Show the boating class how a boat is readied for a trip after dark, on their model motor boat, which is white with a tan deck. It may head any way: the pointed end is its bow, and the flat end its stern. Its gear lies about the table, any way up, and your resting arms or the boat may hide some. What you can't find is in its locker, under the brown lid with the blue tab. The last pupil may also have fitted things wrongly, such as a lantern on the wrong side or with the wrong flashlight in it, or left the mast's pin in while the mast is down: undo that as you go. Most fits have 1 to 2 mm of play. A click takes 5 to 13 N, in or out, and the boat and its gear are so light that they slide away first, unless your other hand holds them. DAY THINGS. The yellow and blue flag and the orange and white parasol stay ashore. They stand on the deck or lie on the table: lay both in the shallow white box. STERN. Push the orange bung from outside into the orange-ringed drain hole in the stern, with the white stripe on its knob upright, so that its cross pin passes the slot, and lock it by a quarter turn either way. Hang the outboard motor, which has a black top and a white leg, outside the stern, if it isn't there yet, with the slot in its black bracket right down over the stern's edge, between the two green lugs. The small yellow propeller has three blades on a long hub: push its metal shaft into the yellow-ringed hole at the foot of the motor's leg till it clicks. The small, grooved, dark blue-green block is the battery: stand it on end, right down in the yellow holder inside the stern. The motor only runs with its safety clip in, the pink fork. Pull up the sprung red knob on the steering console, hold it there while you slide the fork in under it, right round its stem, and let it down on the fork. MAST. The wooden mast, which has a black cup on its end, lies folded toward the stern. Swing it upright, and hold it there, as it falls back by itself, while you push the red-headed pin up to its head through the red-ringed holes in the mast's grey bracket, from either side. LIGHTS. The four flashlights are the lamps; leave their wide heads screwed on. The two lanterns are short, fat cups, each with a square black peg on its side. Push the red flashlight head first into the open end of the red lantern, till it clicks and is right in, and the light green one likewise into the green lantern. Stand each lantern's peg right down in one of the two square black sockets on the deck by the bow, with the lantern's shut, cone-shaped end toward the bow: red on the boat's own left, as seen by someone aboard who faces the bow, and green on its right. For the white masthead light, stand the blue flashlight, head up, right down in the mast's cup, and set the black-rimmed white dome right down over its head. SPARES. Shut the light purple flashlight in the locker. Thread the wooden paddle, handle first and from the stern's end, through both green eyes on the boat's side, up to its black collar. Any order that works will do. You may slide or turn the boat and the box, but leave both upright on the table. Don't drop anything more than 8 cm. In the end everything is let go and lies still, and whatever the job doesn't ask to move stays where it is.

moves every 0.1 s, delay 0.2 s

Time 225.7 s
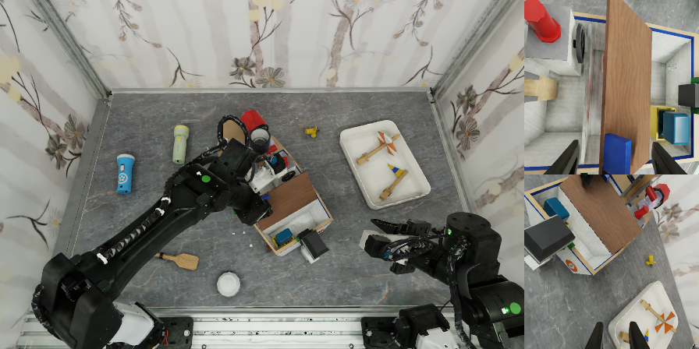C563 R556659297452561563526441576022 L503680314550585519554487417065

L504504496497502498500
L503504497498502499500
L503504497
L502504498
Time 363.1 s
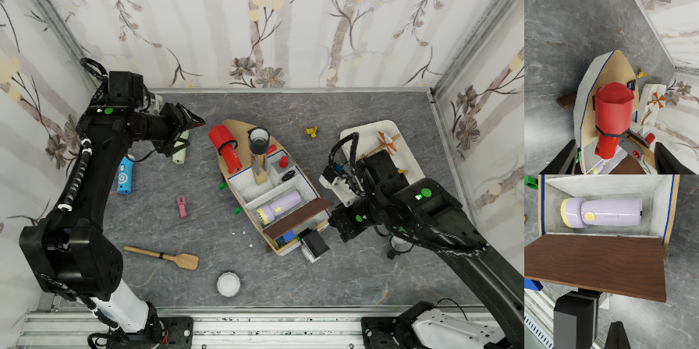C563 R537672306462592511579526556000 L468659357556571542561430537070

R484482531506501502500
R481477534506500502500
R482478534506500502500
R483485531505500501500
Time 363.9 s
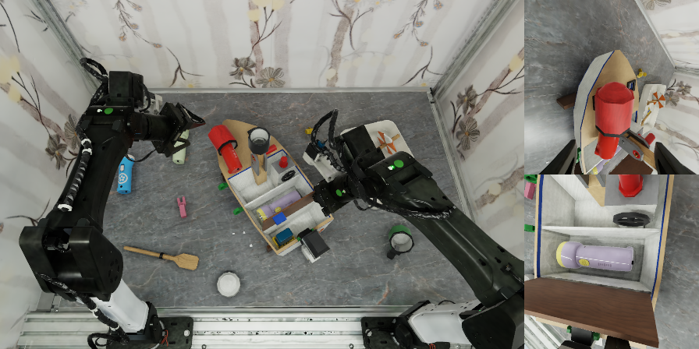C563 R528670321462591515579524557000 L468659357556571542561430537070

R484500528504501501500
R484503529505501501500
R484505528505500502500
R485508526505501502500
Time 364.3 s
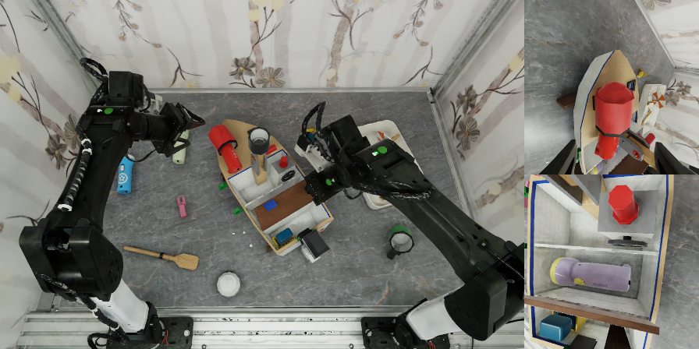C563 R525673328463592513579524556000 L468659357556571542561430537070

R487509524506501502500
R489504520506501502500
R491504517506501502500
R492505513504500501500
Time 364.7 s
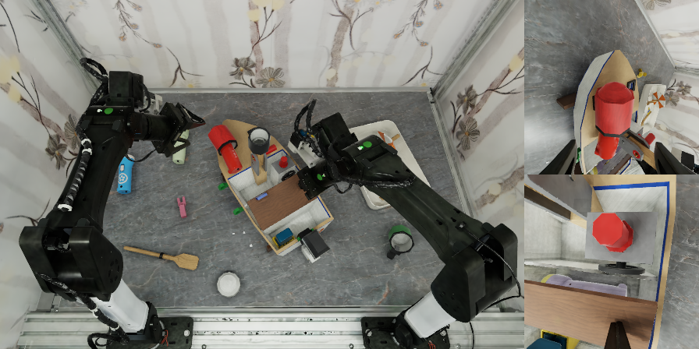C563 R521678333463592514579524557000 L468659357556571542561430537070

R494508511503500501500
R495510509
R496509508
R496509507
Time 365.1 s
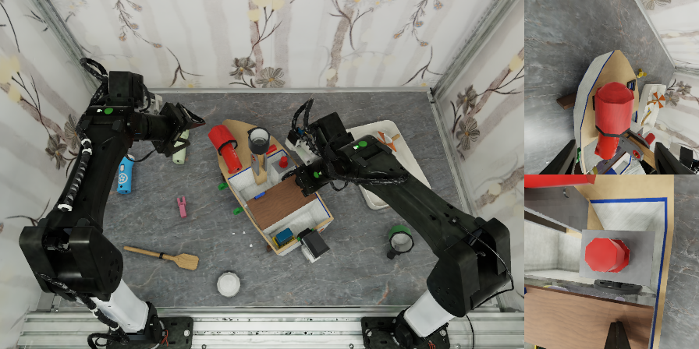C563 R520680336462591516579523557000 L468659357556571542561430537070

R497509506
R497509506
R497507505
R497504505
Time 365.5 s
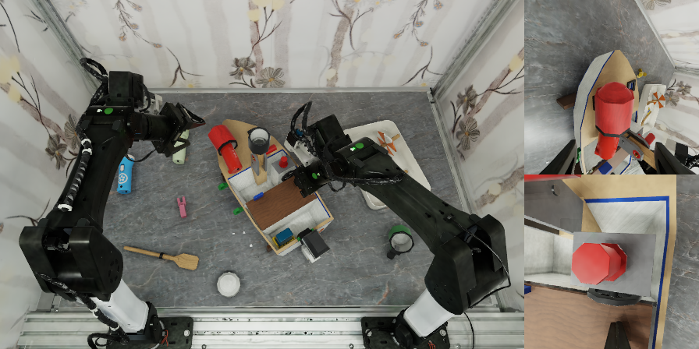C563 R520682336462591516579523557000 L468659357556571542561430537070

R498502504
R498502503
R499502503
R499502503
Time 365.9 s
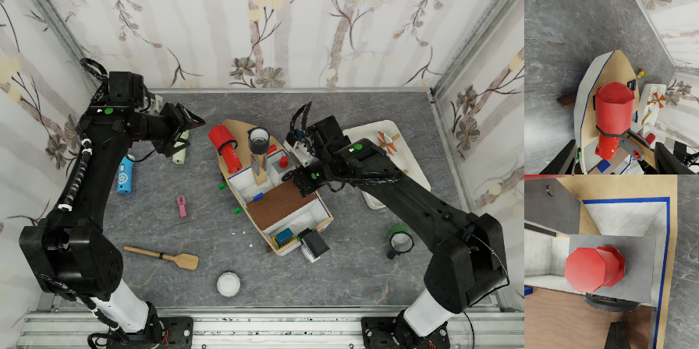C563 R519683337461591517579523557000 L468659357556571542561430537070

R499502502
R499502501
R500502501
R500502500
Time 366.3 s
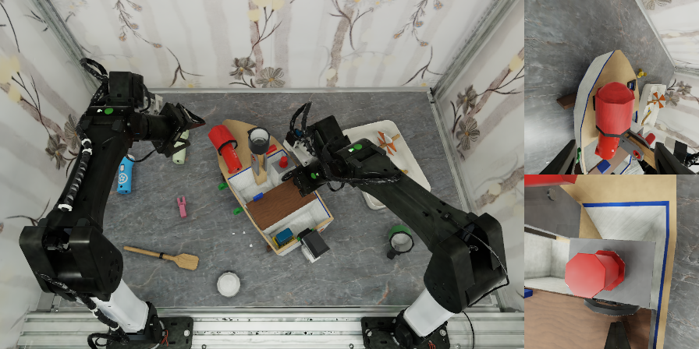C563 R519683338461590517579523557000 L468659357556571542561430537070

R500502500
R500502499
R501502499
R500502499
R500502499
R500502499
R500502499
R505489498500500500500 L499510489503498507468
R510476497501500501500 L497520478507498514468
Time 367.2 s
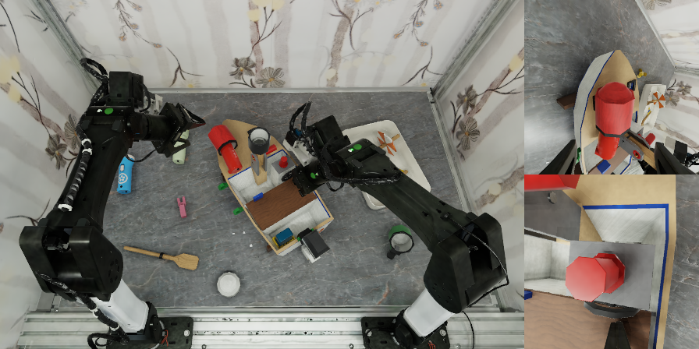C563 R519683338461590518579523557000 L468659357556571542561430537070

R511475497 L497516478507498513482
R517463496505497504540 L496508481513499516500
R523452496509495509540 L493508486517498518500
R521452497510496509525 L493509487513498516500
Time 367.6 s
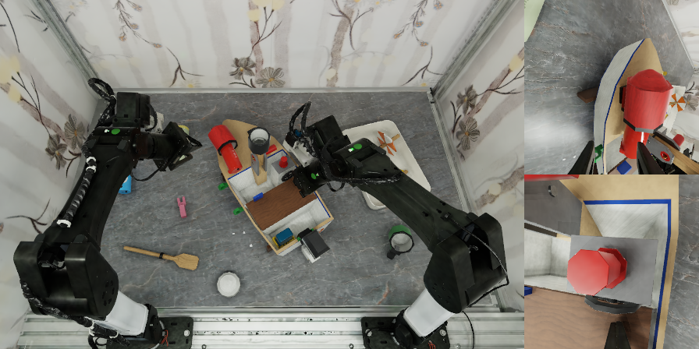C563 R520683337462591516578522559014 L467668349546576545568437537038

R520453496512493512500 L492511487513498517500
R516457495514490514500 L490512488516498520500
R512465495512490513500 L492511488513498516500
R511461500515490515500 L492511486513498518500
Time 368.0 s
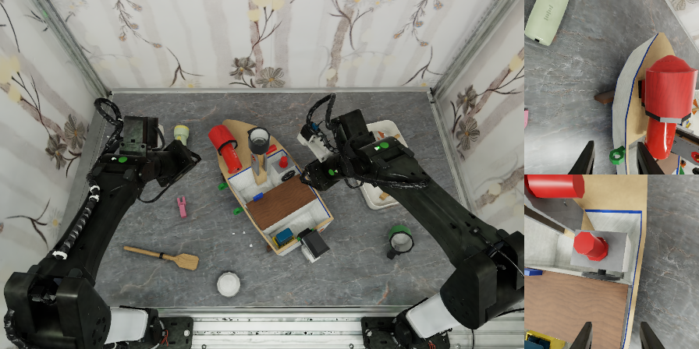C563 R527674336455586522574523564039 L465676341533578553577446533038

R507457502518488517500 L490510488516497519500
R505462501516490515500 L491509489513497517500
R504462502518489516500 L491510486513497518500
R502462503520487517500 L489509488516496519500
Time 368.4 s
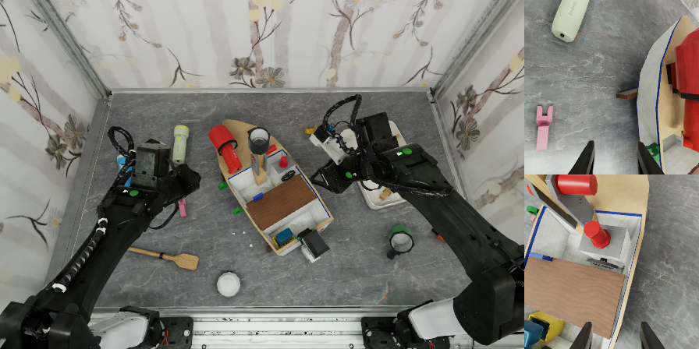C563 R532670336446580525567524570039 L464683334522578559584455529038

R502466502517489515500 L490509489513497516500
R500466504519489516500 L489510486513496518500
R497466504521488518500 L488509487515495519500
R498468502518490516500 L489507489513495516500
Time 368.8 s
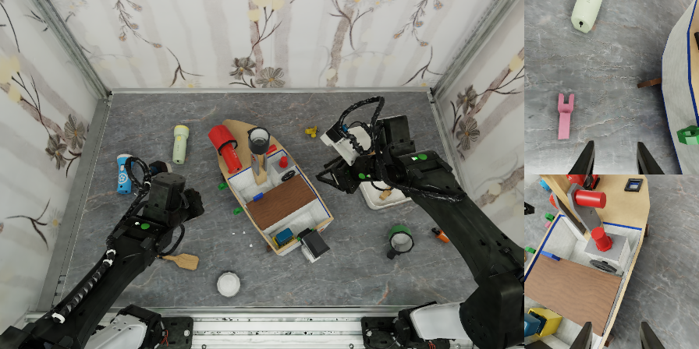C563 R534667336436571527559523577039 L462691326509575566591466526038

R497468505520489516500 L488509486513495518500
R494468507522488518500 L487508486516494519500
R495471505519489515500 L488507487513495516500
R494476506520489516500 L487509485514494517500
